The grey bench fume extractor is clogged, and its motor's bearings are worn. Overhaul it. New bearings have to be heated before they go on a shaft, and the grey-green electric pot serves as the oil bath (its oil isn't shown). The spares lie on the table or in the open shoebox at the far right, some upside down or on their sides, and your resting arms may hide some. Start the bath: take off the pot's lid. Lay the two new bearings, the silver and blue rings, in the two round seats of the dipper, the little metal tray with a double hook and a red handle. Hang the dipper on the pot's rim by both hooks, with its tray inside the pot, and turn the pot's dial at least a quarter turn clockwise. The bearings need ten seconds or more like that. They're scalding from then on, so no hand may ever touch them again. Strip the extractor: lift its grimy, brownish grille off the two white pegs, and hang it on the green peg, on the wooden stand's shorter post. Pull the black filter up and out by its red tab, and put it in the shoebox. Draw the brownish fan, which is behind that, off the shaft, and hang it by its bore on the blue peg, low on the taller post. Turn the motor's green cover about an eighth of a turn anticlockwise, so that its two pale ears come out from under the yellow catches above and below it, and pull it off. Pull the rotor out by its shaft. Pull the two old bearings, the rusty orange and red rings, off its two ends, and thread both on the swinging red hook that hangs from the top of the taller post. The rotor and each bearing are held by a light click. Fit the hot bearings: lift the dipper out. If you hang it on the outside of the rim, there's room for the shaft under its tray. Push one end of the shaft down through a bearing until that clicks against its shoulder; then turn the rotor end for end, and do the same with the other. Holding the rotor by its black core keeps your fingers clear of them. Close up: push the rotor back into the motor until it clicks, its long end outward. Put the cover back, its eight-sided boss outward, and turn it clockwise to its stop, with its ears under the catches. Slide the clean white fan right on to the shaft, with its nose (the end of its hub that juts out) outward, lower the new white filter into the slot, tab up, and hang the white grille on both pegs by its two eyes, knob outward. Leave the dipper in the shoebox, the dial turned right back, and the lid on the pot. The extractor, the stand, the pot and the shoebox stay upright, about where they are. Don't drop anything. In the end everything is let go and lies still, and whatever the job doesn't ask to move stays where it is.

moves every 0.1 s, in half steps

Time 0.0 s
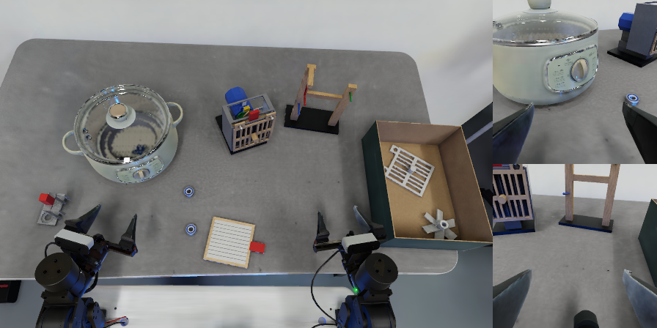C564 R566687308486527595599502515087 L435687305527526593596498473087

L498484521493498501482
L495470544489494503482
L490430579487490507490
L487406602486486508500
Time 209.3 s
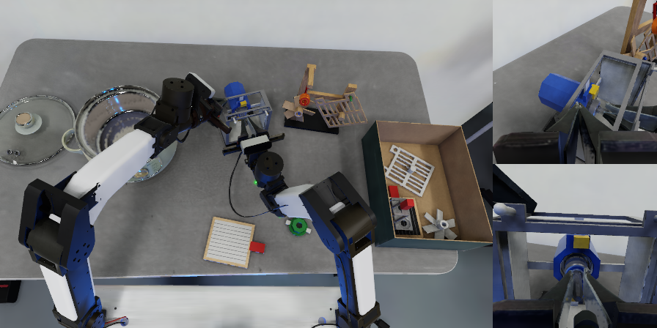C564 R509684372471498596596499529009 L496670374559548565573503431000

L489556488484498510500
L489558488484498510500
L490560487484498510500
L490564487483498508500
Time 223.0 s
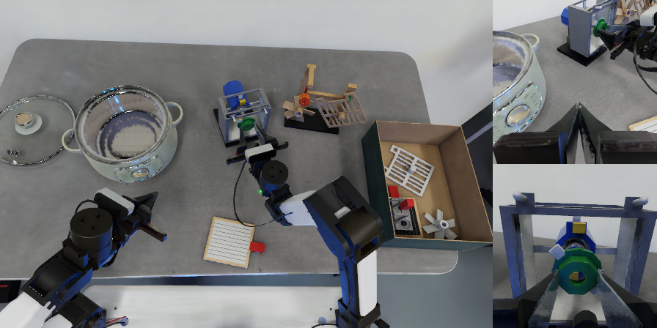C564 R511686366470501595595500530036 L460670310542547578587501452000

R494498514
R494500514
R495500515
R495504515
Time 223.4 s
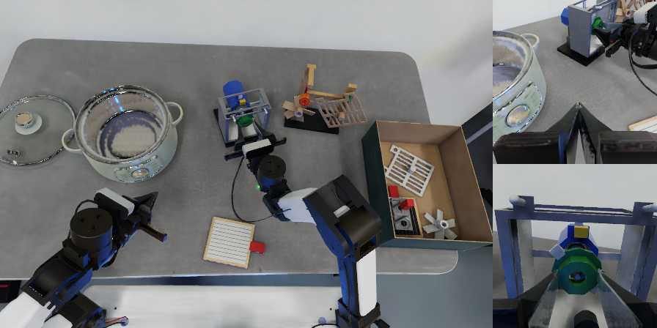C564 R509686369469501595595499531036 L460670310542547578587501452000

R495502515
R495502515
R495502515
R495502515
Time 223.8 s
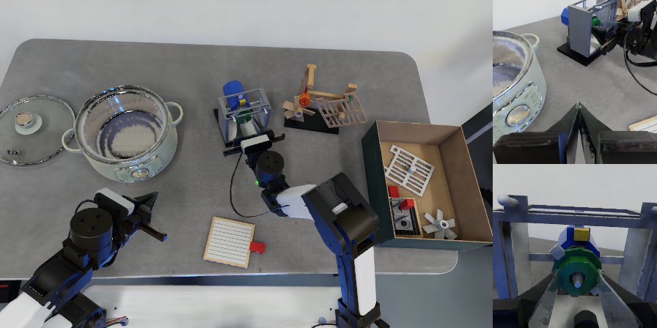C564 R509686372470502595595499530036 L460670310542547578587501452000

R495502515
R495502515
R495504515
R495502515
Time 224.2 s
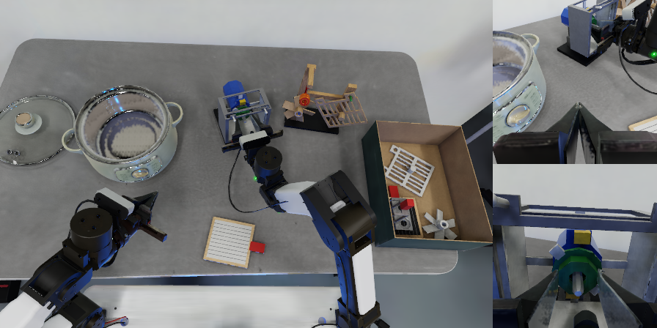C564 R508686375470502595595499530036 L460670310542547578587501452000

R497502511
R497500511
R496500513
R497500511
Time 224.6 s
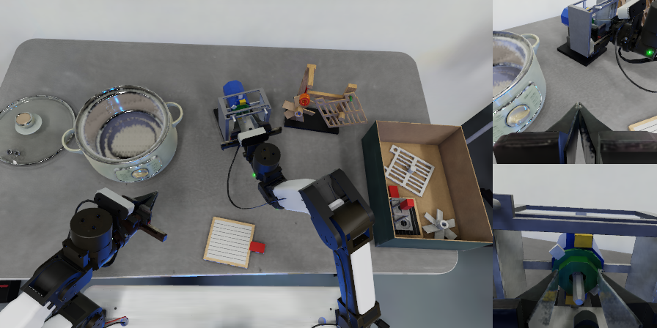C564 R507686377470502595595499531036 L460670310542547578587501452000

R500500506
hold
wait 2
R500502503487502538490
R499502501475502575490
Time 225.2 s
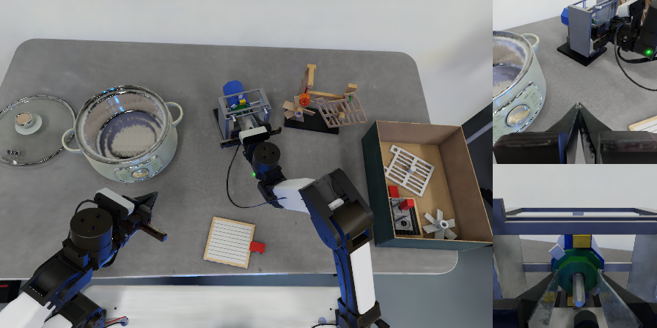C564 R507686377470502595595511530036 L460670310542547578587501452000

R501500501469502597490
R501500501467502601490
R501500501475502577490
R501500501482502553490
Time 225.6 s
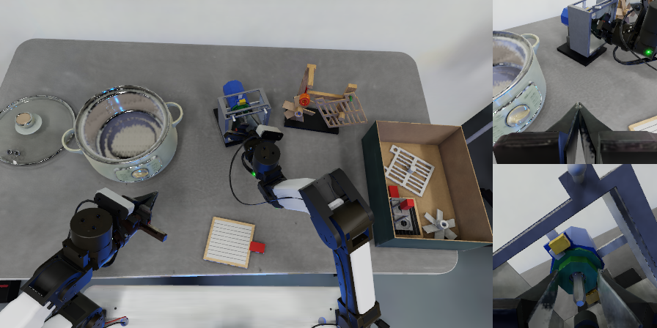C564 R507686377470503595576561522036 L460670310542547578587501452000

R501500501488502534490
R501500501491502528490
R501500501493502524490
R503502503493502524490
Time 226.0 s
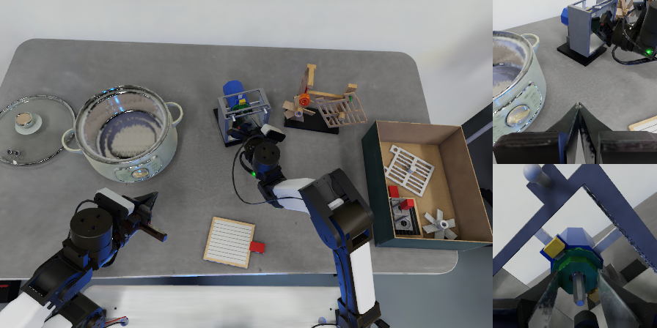C564 R507686378470503595567572519036 L460670310542547578587501452000

R500500500500500500490
R500500500500500500490
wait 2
R501500496
R504500493
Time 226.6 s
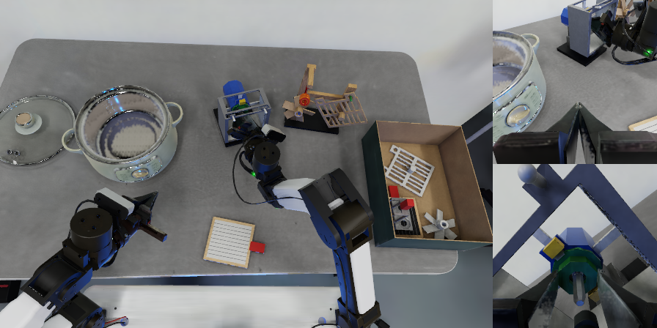C564 R507686377470502595566573519036 L460670310542547578587501452000

R506500489499498501490
R507502485
R506502486500498500490
R506502486
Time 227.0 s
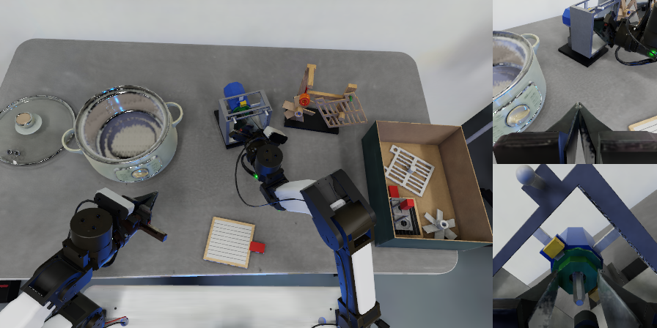C564 R508686376468502595565573520036 L460670310542547578587501452000

R507500485499498501490
R507500487
R507502487499498501490
R507502485
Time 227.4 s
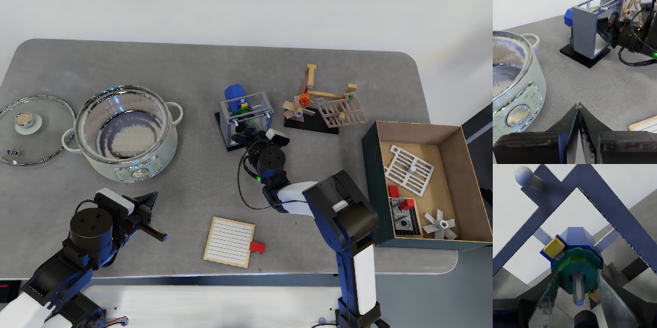C564 R509686374467502594565573521036 L460670310542547578587501452000

R507502487
R506502489
R504502490499498499490
R504502493
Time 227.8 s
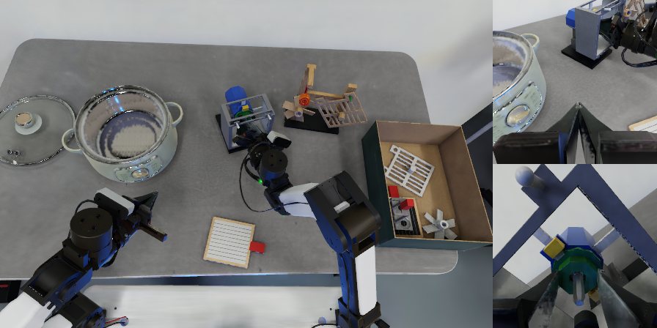C564 R509686372466502594565573522036 L460670310542547578587501452000

R503502494
R503502494
R504502496
hold
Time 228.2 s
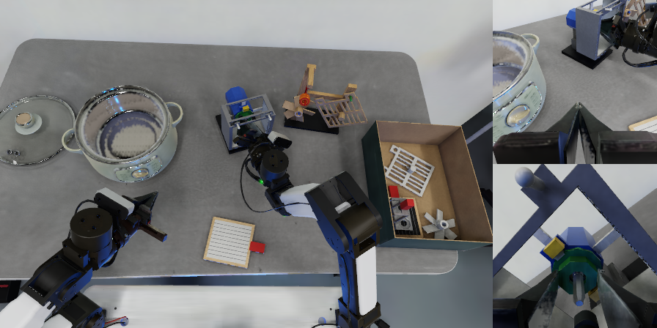C564 R509686372465502594565573522036 L460670310542547578587501452000

hold
hold
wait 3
R500502500500500500515
R500502500500500500515
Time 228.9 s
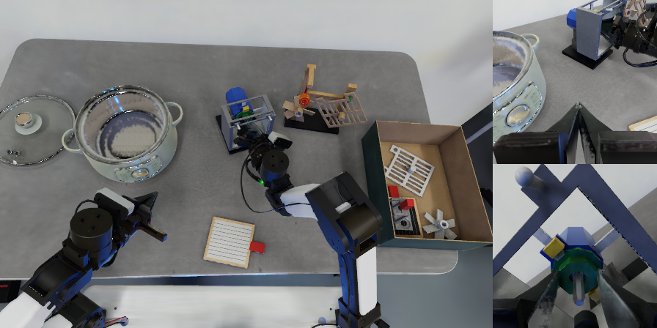C564 R510686371465503594565573522042 L460670310542547578587501452000

R500500500500502500513
R499494501
R499496501
R499496501
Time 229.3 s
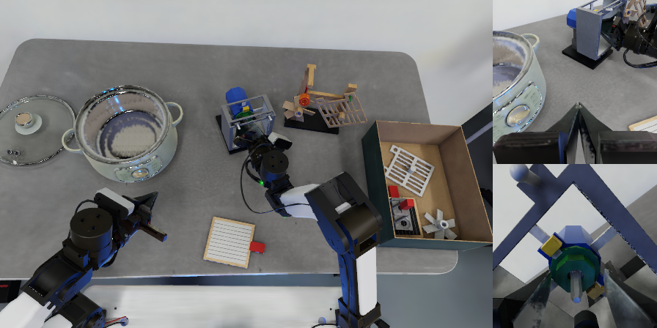C564 R510686371466503594565573521049 L460670310542547578587501452000

R499496501
hold
hold
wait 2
R509500478
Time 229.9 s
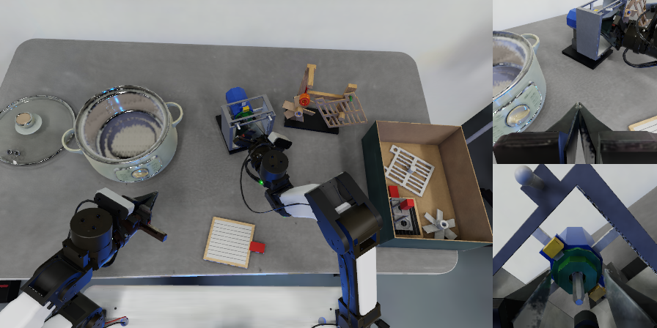C564 R510686371466503594565573521049 L460670310542547578587501452000

R515502455
R524496433
R527492424
R561490433489490488487
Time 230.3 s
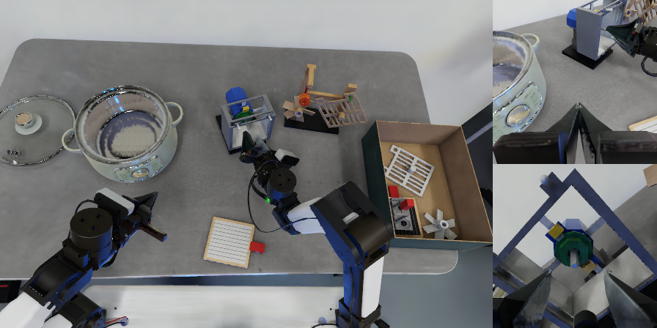C564 R515686358465505594565573520047 L460670310542547578587501452000

R590490446475480474487
R614492457467472463492
R615508452458466457500
R613514447454462455500
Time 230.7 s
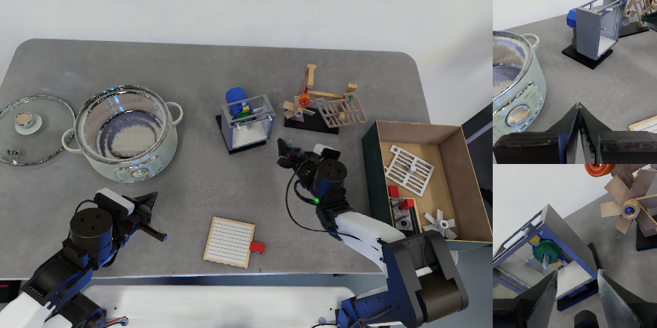C564 R538681352457529585577562518037 L460670310542547578587501452000

R614512442451462455500
R614508440453462457500
R617504437454464458500
R616502435455464460500
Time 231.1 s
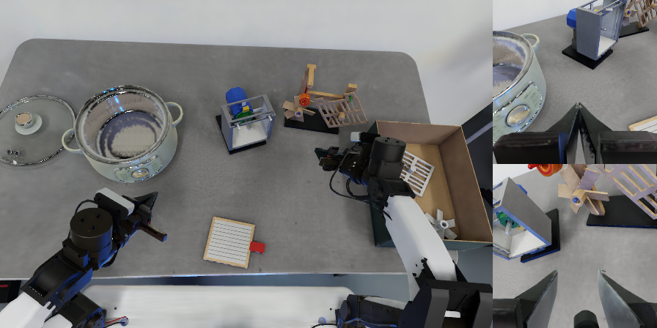C564 R561679345455562564588545519037 L460670310542547578587501452000

R616498435455462460500
R616496433454462461500
R616492433455462462500
R619494433455464462500
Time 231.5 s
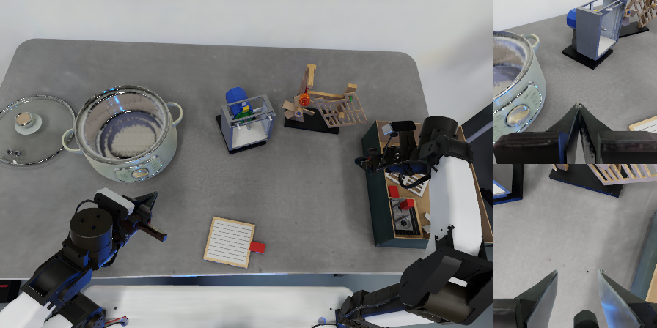C564 R585677337464586536592527527037 L460670310542547578587501452000

R620494434454464461500
R621494433453464460500
R621496433453464460500
R621504430450464457500
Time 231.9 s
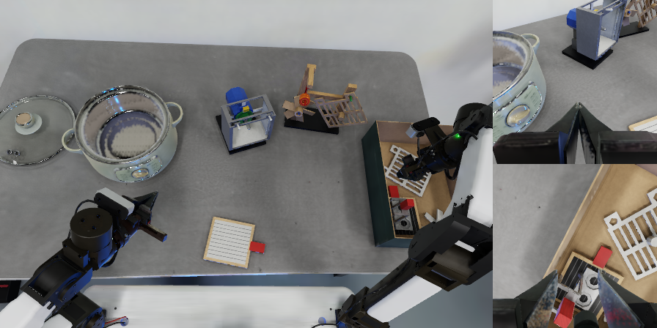C564 R610676328486599505590510541037 L460670310542547578587501452000

R623508431447462457500
R617522434446462455500
R609534434446462455500
R582548443453466460500
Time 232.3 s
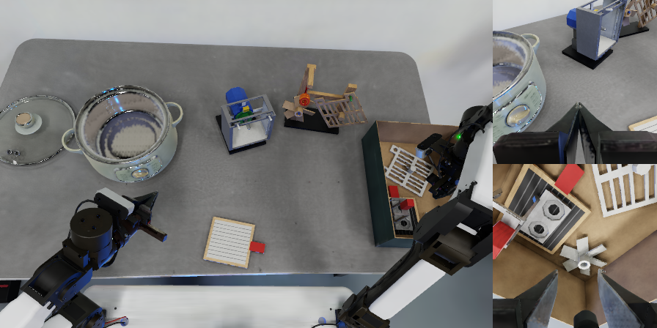C564 R631681317518595473580501560037 L460670310542547578587501452000

R559558457462472464500
R534552472478482477500
R520536483492492489500
R513524485
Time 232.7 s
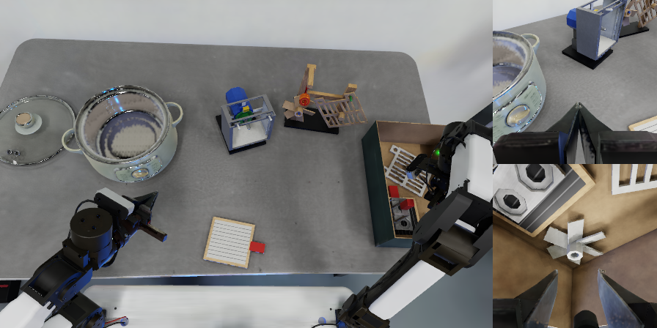C564 R638691312534587464573500568037 L460670310542547578587501452000

R509522486
R506512489
R499502493
R496498496
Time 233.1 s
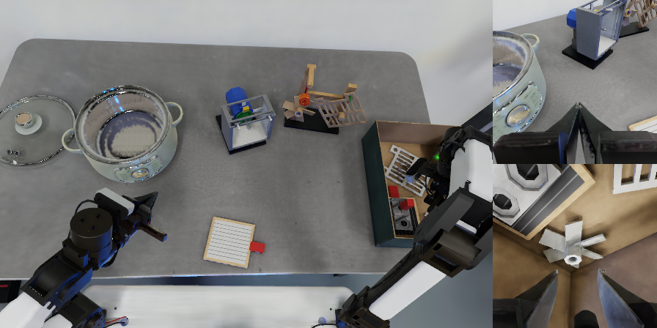C564 R639694311534587465573499568037 L460670310542547578587501452000

R496498493
R496498493
R494498494
R494498494
R496498496
R497500497
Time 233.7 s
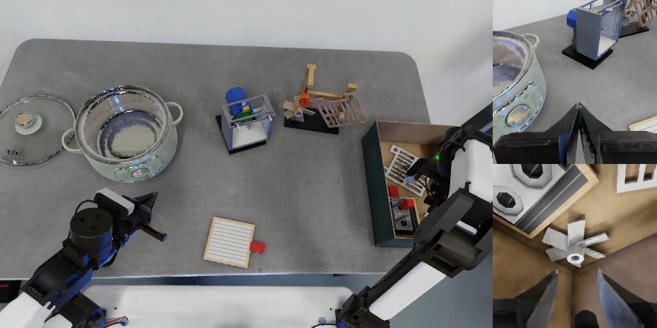C564 R639694310534587464573500568037 L460670310542547578587501452000

hold
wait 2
R501510496
R504520493
R511532492
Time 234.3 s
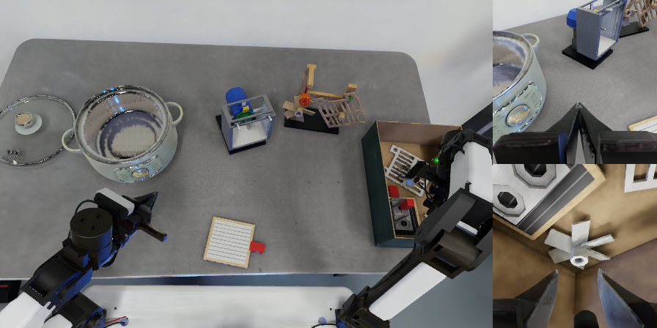C564 R639696309533587463573501568037 L460670310542547578587501452000

R517536492
R519538490
R520538489
R517534492
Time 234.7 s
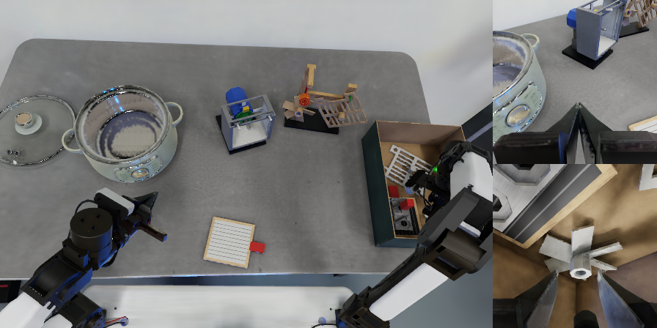C564 R641702306533587463574501568037 L460670310542547578587501452000

R513528496
R508518500
R506514500
R504508501
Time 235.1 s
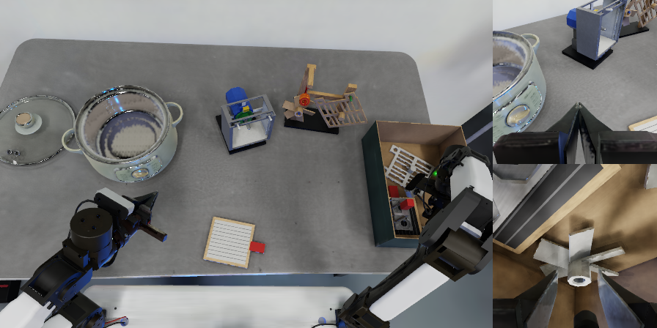C564 R643705305533587464574500568037 L460670310542547578587501452000

R501506501
R501506501499498501463
R501506501499498501463
R501506501499498501477
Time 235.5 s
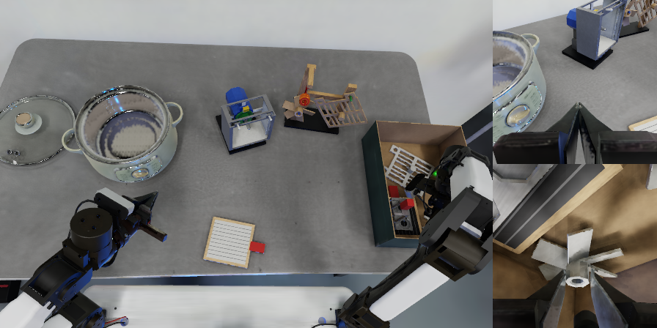C564 R643705305533587464573500568023 L460670310542547578587501452000

R501504501499498499478
R501504501500500500478
R501504501
hold
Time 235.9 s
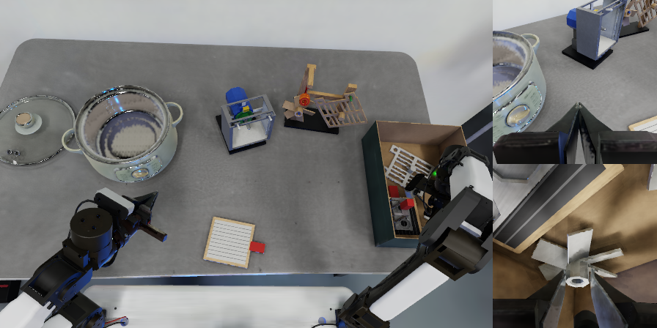C564 R643705305534587463573501569023 L460670310542547578587501452000

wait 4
R500484503
R497466506
R491432506
R487406504
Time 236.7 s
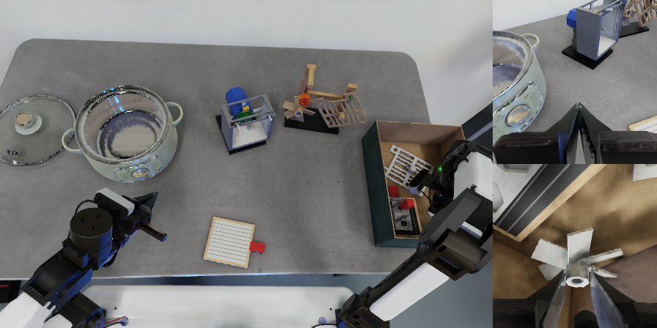C564 R643699306533587464573501569023 L460670310542547578587501452000

R486384503
R484380501
R470382501503500497490
R458388502507500496490
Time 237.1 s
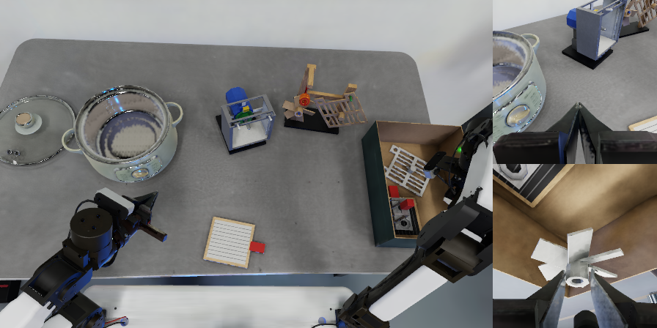C564 R641678309535587466572498569023 L460670310542547578587501452000

R418416516524502491490
R389442526541504485490
R371458539553506488490
R378462543558508488490
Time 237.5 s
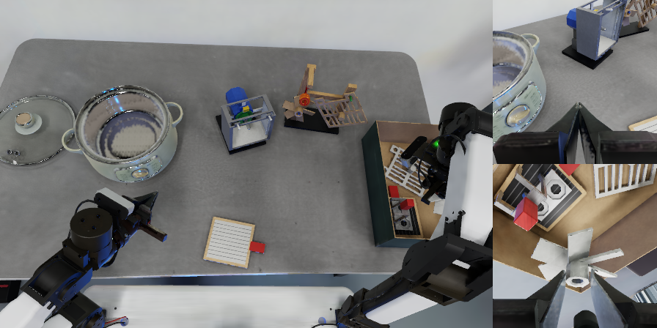C564 R620667314542590488571476566023 L460670310542547578587501452000

R378470543558508494490
R376472545561508500490
R375478546562508507490
R375482546562508512490
